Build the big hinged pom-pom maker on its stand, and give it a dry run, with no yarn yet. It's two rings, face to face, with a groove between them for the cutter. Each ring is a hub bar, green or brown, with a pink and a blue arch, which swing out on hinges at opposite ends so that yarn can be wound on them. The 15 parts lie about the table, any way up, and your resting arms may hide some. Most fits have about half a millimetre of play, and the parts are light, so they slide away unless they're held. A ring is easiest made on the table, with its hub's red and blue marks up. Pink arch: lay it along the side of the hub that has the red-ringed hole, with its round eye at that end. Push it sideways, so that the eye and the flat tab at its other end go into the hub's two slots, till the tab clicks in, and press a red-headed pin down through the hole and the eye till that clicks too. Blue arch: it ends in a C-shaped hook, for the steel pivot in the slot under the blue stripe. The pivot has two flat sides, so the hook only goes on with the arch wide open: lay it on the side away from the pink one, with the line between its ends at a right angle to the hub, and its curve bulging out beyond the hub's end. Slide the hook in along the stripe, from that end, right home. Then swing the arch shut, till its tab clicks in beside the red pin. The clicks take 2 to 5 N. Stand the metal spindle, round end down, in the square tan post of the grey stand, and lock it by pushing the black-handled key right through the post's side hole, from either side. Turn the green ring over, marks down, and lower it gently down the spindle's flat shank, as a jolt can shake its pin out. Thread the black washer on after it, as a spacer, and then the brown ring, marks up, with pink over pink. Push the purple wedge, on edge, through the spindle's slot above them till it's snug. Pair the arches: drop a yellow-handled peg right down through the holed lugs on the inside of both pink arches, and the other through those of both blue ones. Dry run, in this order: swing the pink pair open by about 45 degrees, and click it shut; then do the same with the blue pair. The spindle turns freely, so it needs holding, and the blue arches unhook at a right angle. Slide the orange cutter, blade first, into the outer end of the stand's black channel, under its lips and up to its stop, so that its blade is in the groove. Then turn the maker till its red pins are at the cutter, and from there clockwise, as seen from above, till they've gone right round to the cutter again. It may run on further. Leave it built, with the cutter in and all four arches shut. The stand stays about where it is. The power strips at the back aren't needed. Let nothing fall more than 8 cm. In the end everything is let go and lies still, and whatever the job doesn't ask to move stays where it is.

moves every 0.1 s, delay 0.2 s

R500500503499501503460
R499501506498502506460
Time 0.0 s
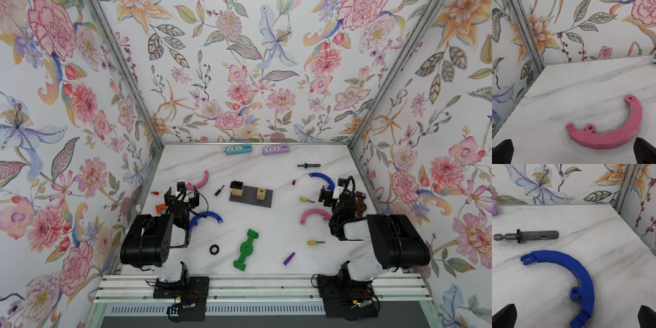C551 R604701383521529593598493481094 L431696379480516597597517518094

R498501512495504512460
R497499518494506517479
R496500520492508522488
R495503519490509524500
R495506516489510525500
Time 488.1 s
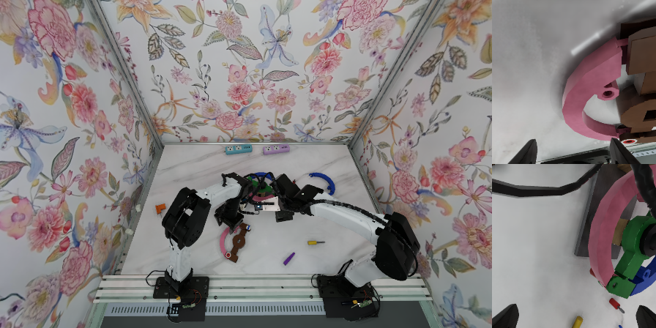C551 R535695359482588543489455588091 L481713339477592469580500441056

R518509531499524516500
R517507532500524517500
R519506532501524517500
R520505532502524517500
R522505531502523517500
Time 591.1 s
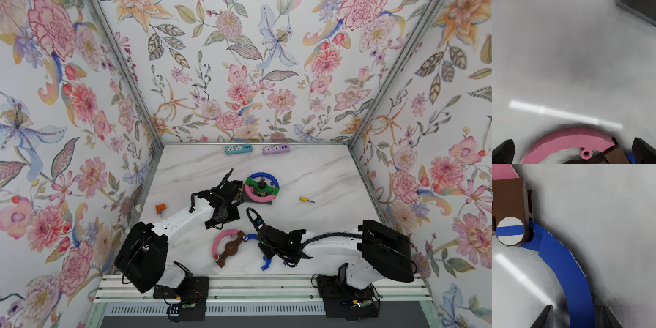C551 R520721327466587537575502566033 L478707347504598520595490530092

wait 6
R499500498500502500500
R498500497500503500500
R498500496500505500500
R497499496500506500500
R498497498500506500500
R498496499500505500500
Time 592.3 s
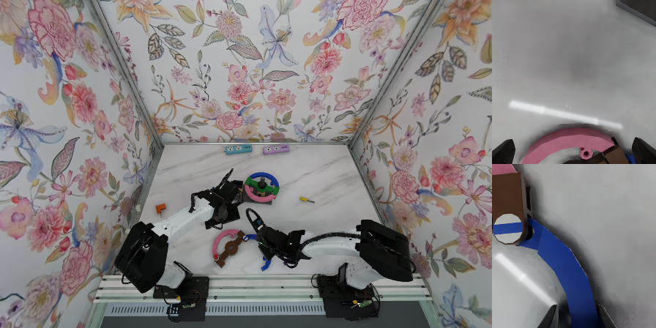C551 R520722327467587537576502565029 L478707347504598520595490530092

R498495500500503500500
R498496500
R498496500
R498496501
R498496501
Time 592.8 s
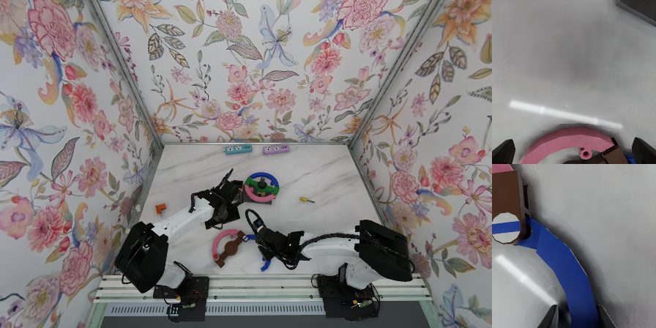C551 R520722326468587537578502563029 L478707347504598520595490530092

R498496500
R498496500
R498496500
R498496501
R498496501
R498496501
R498496501
R498496501
R497496501
R497496502
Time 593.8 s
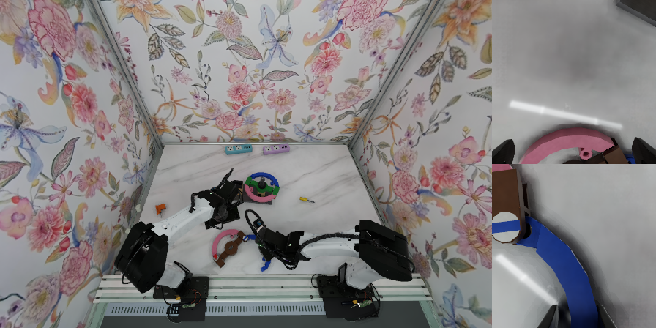C551 R520722326469588537578502562029 L478707347504598520595490530092

R498497502
R498498502
R498498501
R498498501
R498498501 L500500497501503500484
R498498501 L501500495503506500484
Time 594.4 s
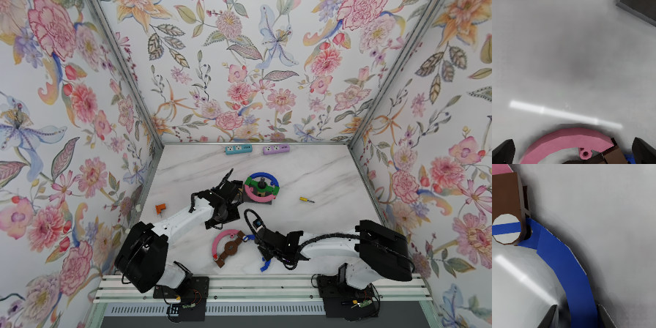C551 R520722326469588537579501562029 L478707347504598520595490530092

R499498501 L503501488505513500491
R498498501 L504502482506519501500
R498498501 L504502477508524501500
R498498501 L506502478509526502500
R499499501 L506503478509526502500
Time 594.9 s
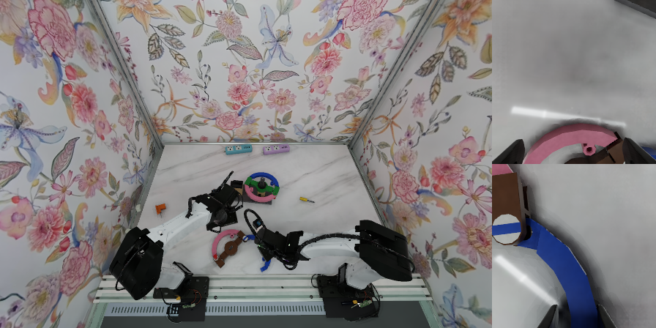C551 R520721326469587538579501561029 L479707344506597524597489520076

L506502480509527502500
L506503481510527502500
L505503480510527502500
L506503479510527502500
L506503480510527502500
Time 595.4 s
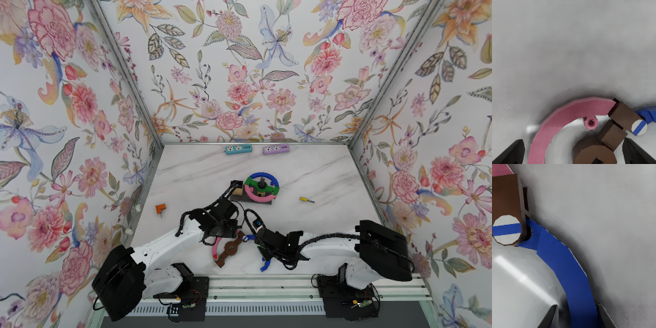C551 R520721326469587538579501561029 L481707335515594530599488488076

L506503480510526501500
L506504480510526501500
L507504480510527501500
L507504480510526501500
L506503486507520501500
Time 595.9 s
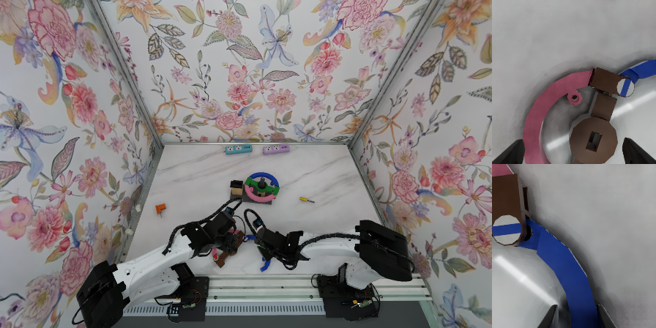C551 R520721326469587538579501561029 L483708327524591534590492456076

L506506489506516501500
L505508491505514501500
L505511490505513500500
L504508492504511500500
L505507496504508499500
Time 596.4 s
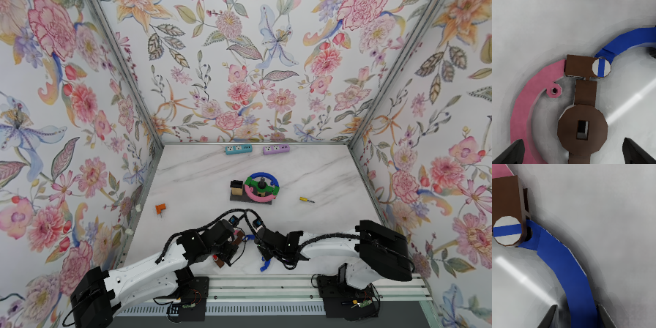C551 R520721326469587538579502561029 L484709323530589534579497439076

L506508498503506499500
L505511498502505499500
L505510498502504499500
L504508498501504499500
L504505498501503499500
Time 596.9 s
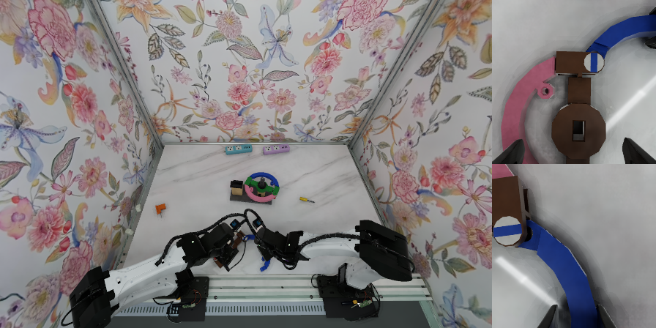C551 R519721326469587538579502561029 L485711321532588534574499433076

L503504498501503499500
L502504498501503499500
L502504498501503499500
L502504497
L502504497
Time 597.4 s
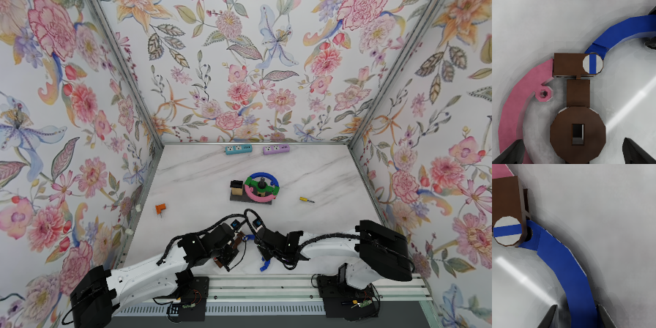C551 R519721326469587538579502561029 L486712321533588535574499432076

L502504497
L502504497
L501504497
L501504497
L501504497
L501504497
L502511497500502499493
L503515498500502499493
L504512499
L506509501
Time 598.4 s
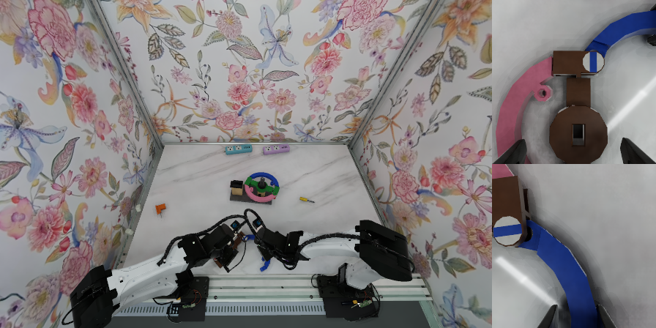C551 R519721326469587538579502561029 L485714321533588534573499432071

L507507502
L506509501
L505510501
L505509501
L505508501
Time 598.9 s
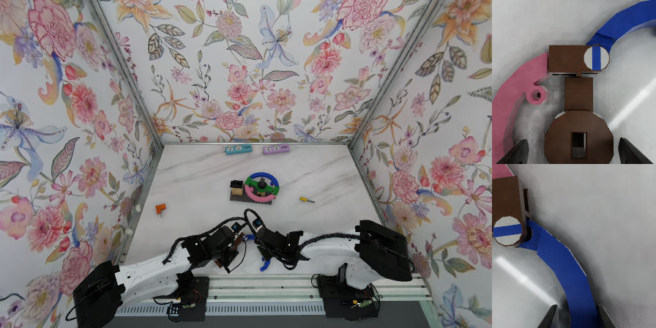C551 R519721326469587538579502561029 L486718321533588534573500432070

L505507501
L504504500
L504502500
L503501500
L502501499
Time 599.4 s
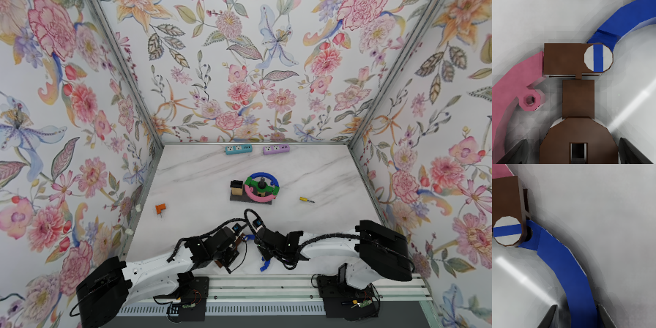C551 R519721326469587538579502561029 L486721322533588534573500432070

L501502498
L501502498
L501502498
L501502498
L501502498
L501502498
L501502498
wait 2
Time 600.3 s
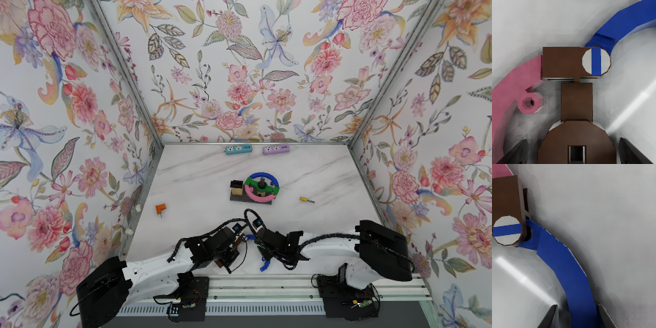C551 R519721326469587538579502561029 L487721322534587535573499431070

hold
hold
L500500500500500501460
L500500500500500501460
L500500500500500500460
L500500500500500500460
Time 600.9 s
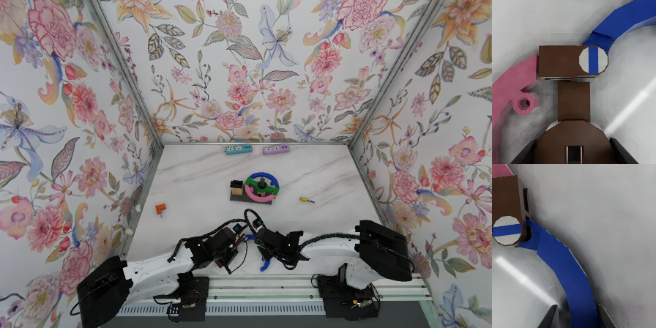C551 R519721326469587538579502561029 L487721322534587534572499431054

L500499500500500500460
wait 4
R502500502
R504500503501498500500
R505500504501496500500
R506500505501495500500
R504500505500495500500
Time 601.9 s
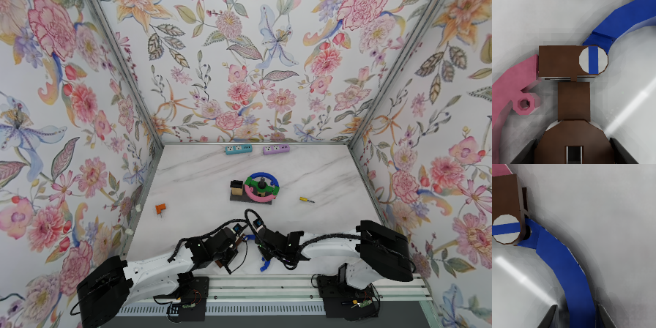C551 R520721326469587538579501561029 L487721322534587534572499431054

R502500504500494500500
R502500504500494500500
R501500503500495500500
R500500501500496500500
R498500500500497501500
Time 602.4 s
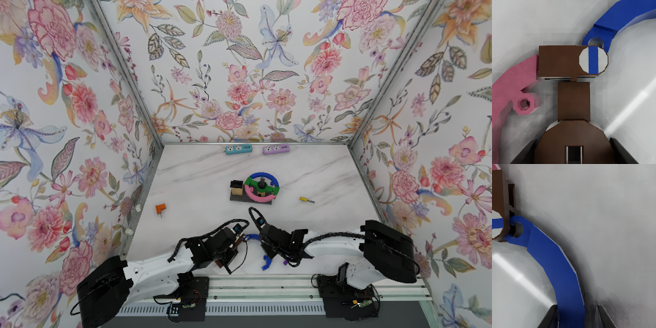C551 R523721328468587537576500565029 L487721322534587534572499431054

R498501499
R498501500
R498500500
R498500500
R498500500
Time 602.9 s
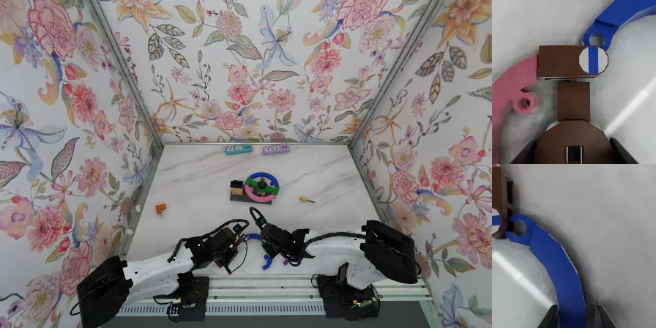C551 R523721328468587537575500566029 L487721322534588534572499431054

R498500500
R498500500
R498500500
R498500500
R498500501
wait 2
R501500503500497499500
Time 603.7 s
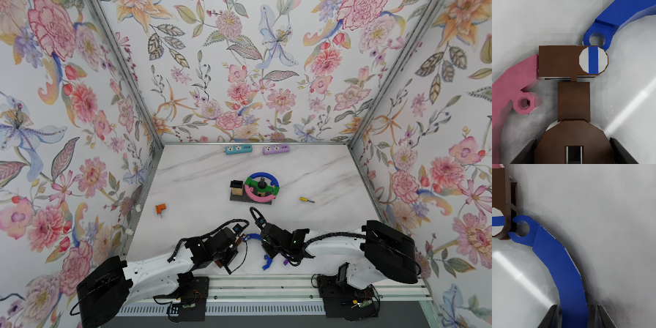C551 R523721328466587536574501567029 L487721322534588534572499431054

R502500507500494499500
R503500511500490499500
R502500512500487500500
R501500507500488500500
R500500505500489500500
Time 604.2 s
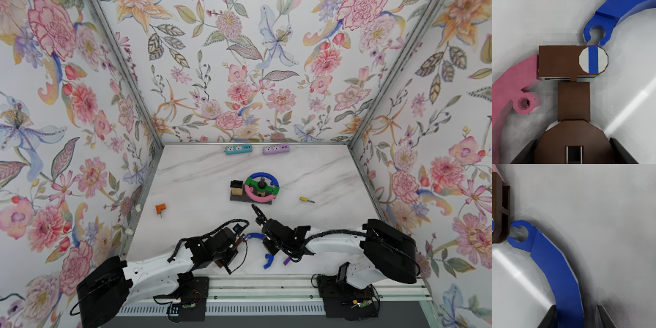C551 R524721332465587535571501570029 L487721322534588534572499431054

R500499503500490500500
R501499505500492500500
R501500504500493500500
R501500504500494500500
R501500505500494500500
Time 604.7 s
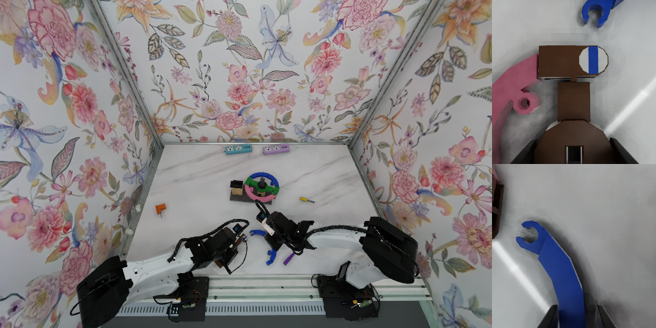C551 R525721335462587531564500577029 L487721322534588534572499431054

R501500504500495500500
R500500502500496500500
hold
hold
hold
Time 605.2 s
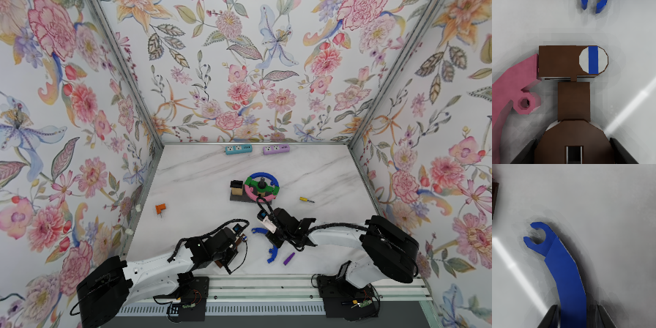C551 R527721337461587530560500580029 L487721322534588534572499431054

hold
R500500498500505501509
R502500497500510501509
R505500495500516501505
R507499494500521500500
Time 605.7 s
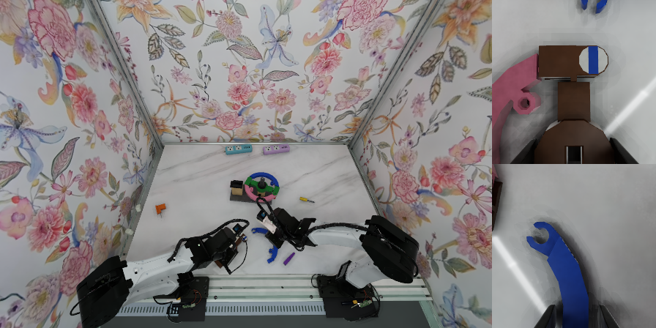C551 R526721337460587529559500581032 L487721322534588534572499431054

R507498496500521500500
R510500498500522499500
R512501498500523499500
R511501499500518499500
R509500500501512498500
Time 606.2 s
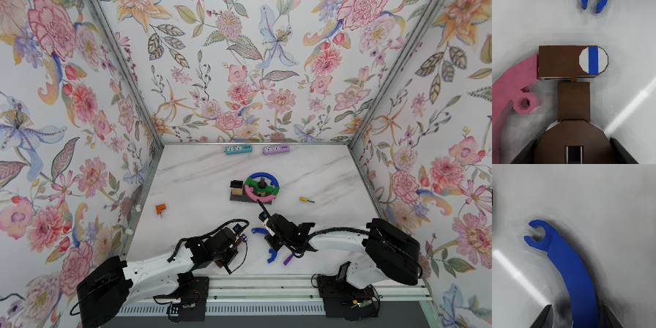C551 R527721334465587535573502568037 L487721322534588534572499431054

R509500501501508498500
R507500501501506498500
R506500500501504498500
R506500500501504498500
R505500500501503498500
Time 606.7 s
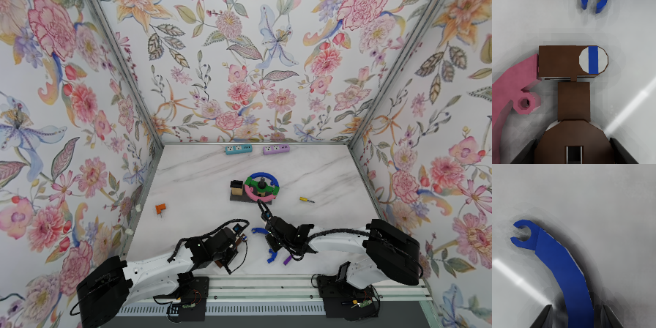C551 R528721334468587538580503560037 L487721322534588534572499431054

R505500500501503498500
R505500499501503498500
R505500500501503498500
R505500500501503498500
R505500499501503498500
R505500499501503498500
R505500500501503498500
R505500500501502498500
R505500500501502498500
R505500499501502498500
R505500499501502498500
R505500500501502498500
R505501499501502497500
R505501499501502497500
R505501499501502497500
R505501500501502498500
R505501500501502498500
R504501500501502498500
R504500500501502498500
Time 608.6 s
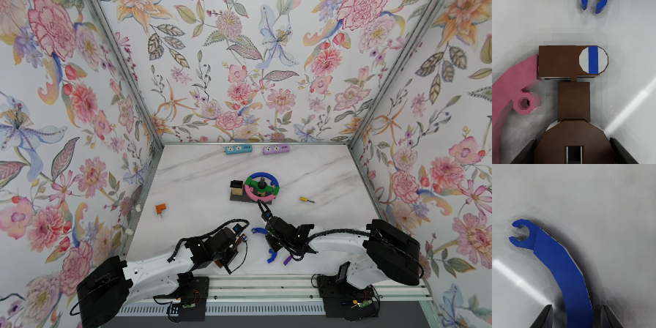C551 R528721334469587538580503559037 L487721322534588534572499431054

R504500500501502498500
R504500499
R503500500
R503500500
R503500500
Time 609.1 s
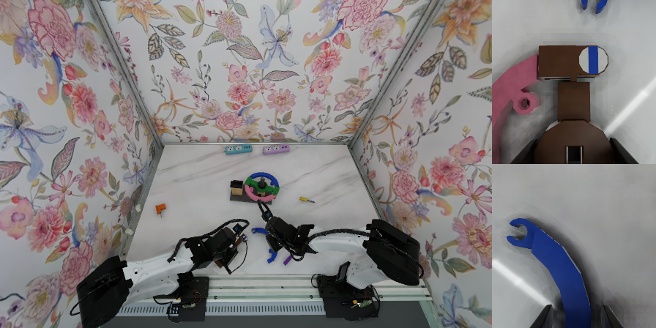C551 R528721334469587539581502559037 L487721322534588534572499431054

R503500500
R503500500
R503500500
R502500500
hold
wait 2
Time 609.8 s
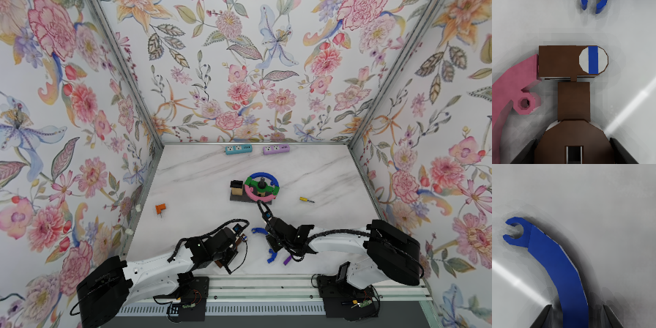C551 R529721334471587540581501558037 L487721322534588534572499431054

hold
R500500499500500500462
R500500500500500500462
R500500500500500500483
R500500500500500500483
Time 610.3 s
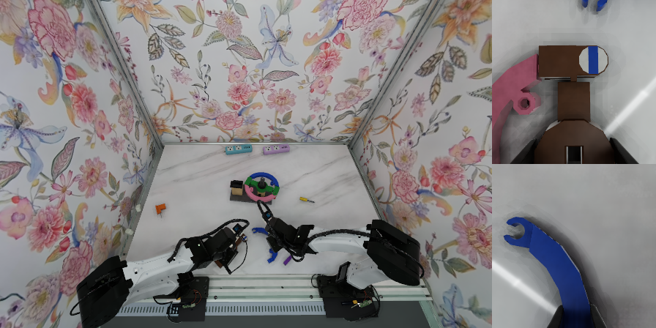C551 R529721334471587540582501558018 L487721322534588534572499431054

R500500500500500500482
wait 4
R500493500
R500478500
R500471500
R497474502
R497485502
R500496500
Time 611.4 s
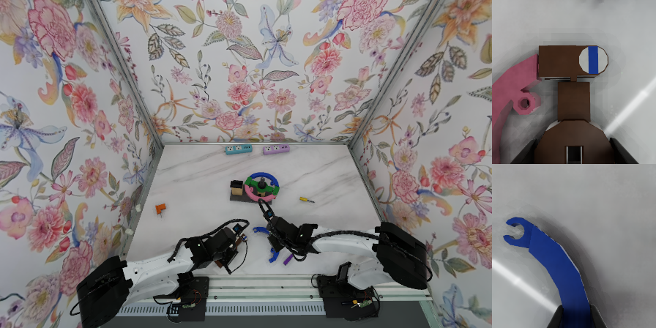C551 R530718333472587540582500558018 L487721322534588534572499431054

hold
R497497501
R496496502
R495496503
R495496503
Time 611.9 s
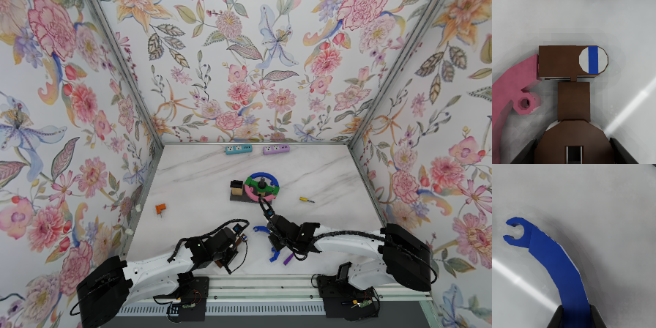C551 R531715333472587540582500558018 L487721322534588534572499431054

R495496503
R495496503
R495496503
R495496503
R496497502
R498499501
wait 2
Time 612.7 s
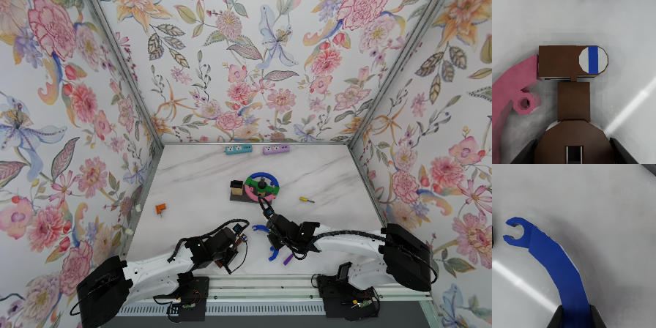C551 R529713334471587540582501558018 L487721322534588534572499431054

R500499502500498500490
R501496504500497500490
R502496511500490500490
R502497516500483500490
R502500521500476500490
R497502521500470501490
R494503520500467501490
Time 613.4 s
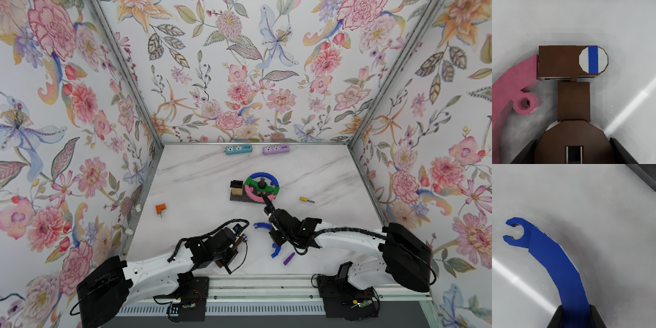C551 R532713338470587538578499562018 L487721322534588534572499431054

R492505518500467501490
R491503511500471502490
R491502508501474503490
R491502505500477503490
R493502506500480503490
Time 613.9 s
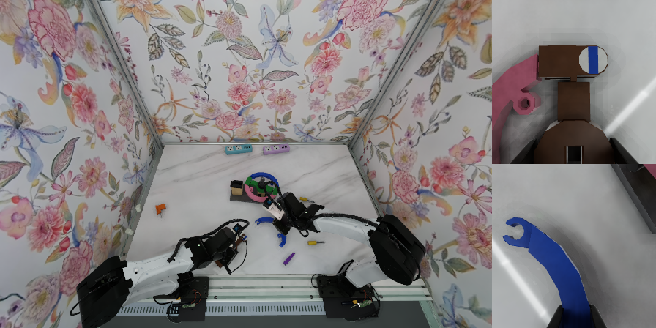C551 R534715347463588528558499581018 L487721322534588534572499431054

R494502505500482503490
R495503503499484503490
R496503502499485503490
R496504502498486502490
R497504500498487502490
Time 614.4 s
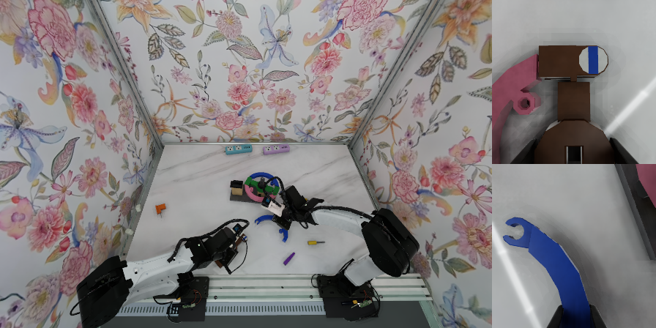C551 R533715351458588523543497590018 L487721322534588534572499431054

R497503498497490502490
R498503495497492502490
R498503494497494502490
R498503494497496502490
R498503494496496502490
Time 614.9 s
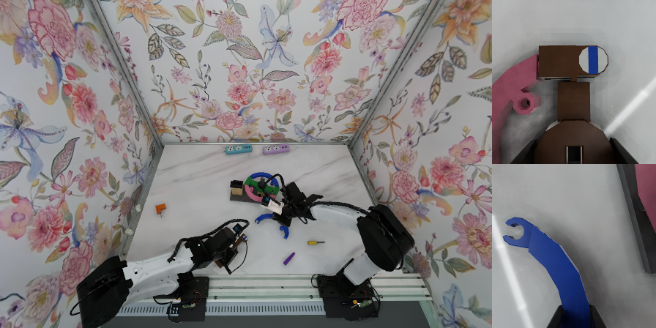C551 R533715353456587520535497594018 L487721322534588534572499431054

R498503494496497502490
R498503494496497502490
R498503495497497502490
R498503495497497502490
R498503495497497502490
